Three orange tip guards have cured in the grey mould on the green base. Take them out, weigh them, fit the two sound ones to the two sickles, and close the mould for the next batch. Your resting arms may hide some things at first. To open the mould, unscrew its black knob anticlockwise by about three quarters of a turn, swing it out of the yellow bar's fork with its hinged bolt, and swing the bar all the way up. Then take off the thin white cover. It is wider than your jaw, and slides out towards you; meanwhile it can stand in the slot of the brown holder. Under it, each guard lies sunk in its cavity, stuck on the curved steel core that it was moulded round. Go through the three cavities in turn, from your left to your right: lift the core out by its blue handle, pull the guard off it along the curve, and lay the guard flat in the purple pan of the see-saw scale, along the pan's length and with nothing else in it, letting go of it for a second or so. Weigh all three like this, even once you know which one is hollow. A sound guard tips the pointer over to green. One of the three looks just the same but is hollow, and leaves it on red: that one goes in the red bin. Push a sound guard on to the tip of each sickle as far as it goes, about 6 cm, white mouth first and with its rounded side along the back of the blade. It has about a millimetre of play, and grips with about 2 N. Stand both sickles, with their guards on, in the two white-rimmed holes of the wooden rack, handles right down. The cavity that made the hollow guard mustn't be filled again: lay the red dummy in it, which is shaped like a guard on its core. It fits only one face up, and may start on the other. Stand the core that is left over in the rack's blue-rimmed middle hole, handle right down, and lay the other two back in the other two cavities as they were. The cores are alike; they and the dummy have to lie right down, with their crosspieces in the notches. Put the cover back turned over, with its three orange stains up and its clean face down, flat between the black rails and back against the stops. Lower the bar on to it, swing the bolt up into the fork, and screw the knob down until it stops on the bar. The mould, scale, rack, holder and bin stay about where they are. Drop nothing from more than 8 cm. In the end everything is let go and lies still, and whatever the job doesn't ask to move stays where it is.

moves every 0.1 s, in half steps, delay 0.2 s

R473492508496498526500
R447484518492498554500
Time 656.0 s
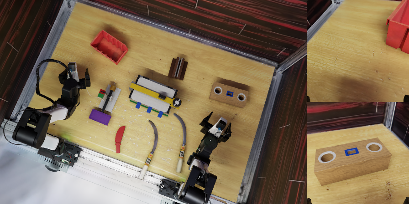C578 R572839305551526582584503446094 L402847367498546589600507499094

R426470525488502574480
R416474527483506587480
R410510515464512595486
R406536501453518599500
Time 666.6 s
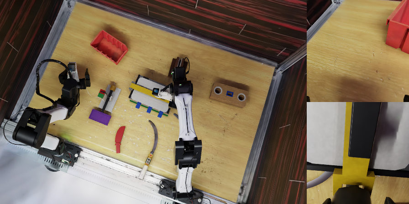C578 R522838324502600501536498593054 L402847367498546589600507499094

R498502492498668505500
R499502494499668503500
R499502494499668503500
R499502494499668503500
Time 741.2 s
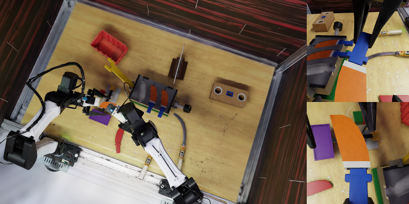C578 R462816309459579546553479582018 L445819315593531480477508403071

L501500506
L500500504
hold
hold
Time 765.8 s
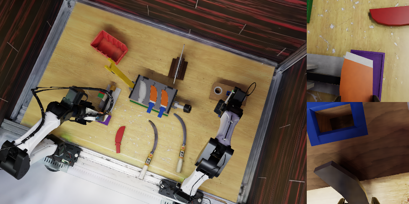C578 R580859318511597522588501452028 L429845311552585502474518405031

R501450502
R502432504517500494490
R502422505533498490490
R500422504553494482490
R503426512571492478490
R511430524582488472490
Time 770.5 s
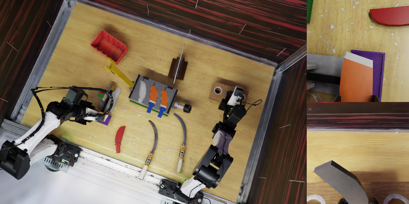C578 R588841336527544586595500470028 L429845311552585502474518405031

R502492508
R502494504
R503496501
hold
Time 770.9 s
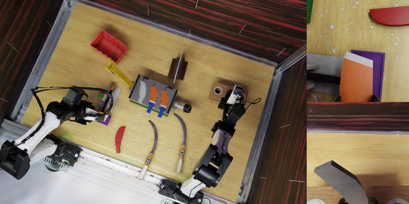C578 R588840338528543586595500470028 L429845311552585502474518405031

hold
R496500502
R494500505
R494500505
R495500502
hold
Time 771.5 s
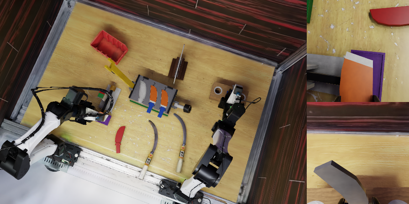C578 R587840338528543586595499470028 L429845311552585502474518405031

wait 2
R499508498
R500514500
R500520500502500499490
R500522500
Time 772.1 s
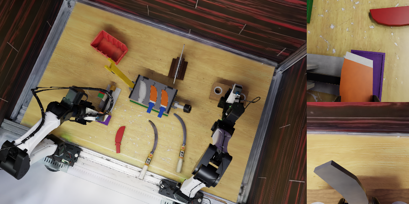C578 R587840339528543586595499470028 L429845311552585502474518405031

R499516498
R498516495508500498490
R497520493510500498490
R497522493512500497490
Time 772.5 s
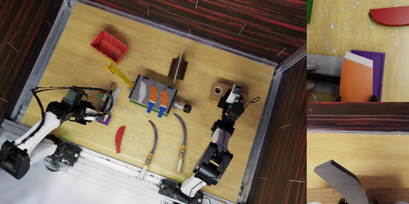C578 R587842339528542586595499470028 L429845311552585502474518405031

R498516495508500498490
R498506495506500499490
R498498496
R498498495
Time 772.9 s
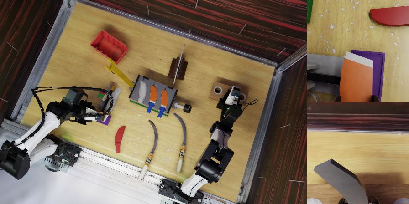C578 R587845339529539587595498470028 L429845311552585502474518405031

R498498495
R498498495
R498500496
R498502496
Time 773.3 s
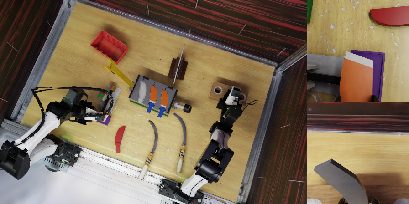C578 R587845339529538588595498469028 L429845311552585502474518405031

R498504496
R498506496
R497506499
R497506499
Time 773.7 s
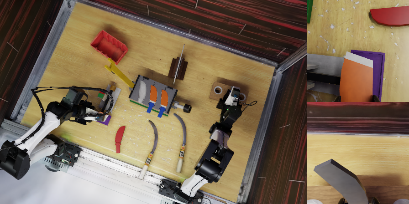C578 R587844338529537588595498469028 L429845311552585502474518405031

R497506499
R497506499
R497506499
R497506499
R497504499
R497504499
R497504499
R497504499
R497504499
R497504499
R497504499
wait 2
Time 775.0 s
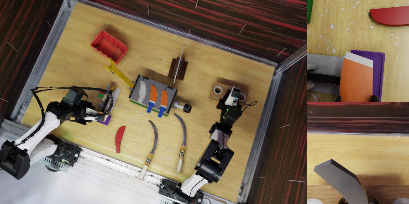C578 R587844338529537588595499469028 L429845311552585502474518405031

R499508498
R499514498502500499490
R499520498
R498524496504500500490
R498520496
R499512498
R499508498
R499508498
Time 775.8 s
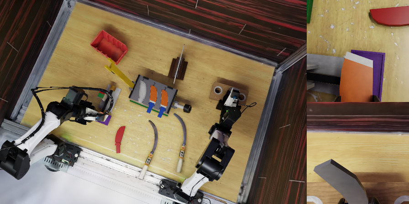C578 R587847338529535589595499470028 L429845311552585502474518405031

R499508498
R499508498
R499506498
R499504498
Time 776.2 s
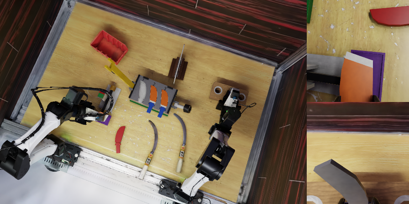C578 R587847338529535589595499470028 L429845311552585502474518405031

R499504498
R500504500
hold
hold
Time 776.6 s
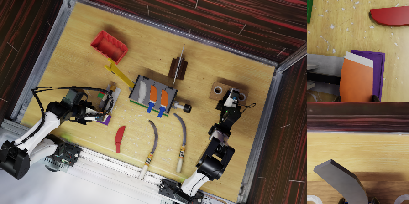C578 R587847338529534589595499470028 L429845311552585502474518405031

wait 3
R500502500500500500521
R500502500500500500521
R500502500500500500519
hold
R503494501
R503494501
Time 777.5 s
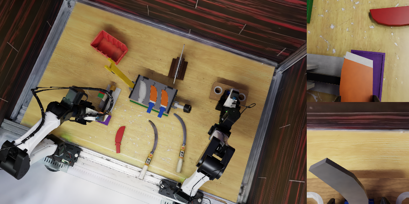C578 R587848338528535589595500470047 L429845311552585502474518405031

R491476467
R481456434
R462442407495500502500
R453432401490498507500
R439442400479496516514
